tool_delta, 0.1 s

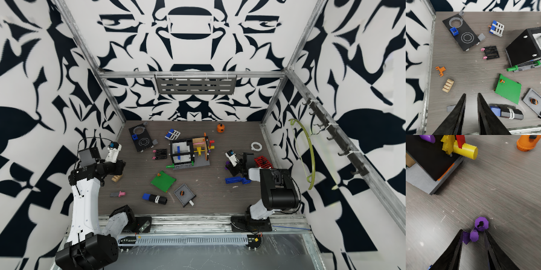R 181 860 458, -44 70 56, 79 1 62, 35. L -402 683 365, 6 78 62, 100 0 -10, 23. Camera 891, 1 77 63, 100 -1 0

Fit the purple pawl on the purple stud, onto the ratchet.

R500500500500500500465 L500500500500500500500
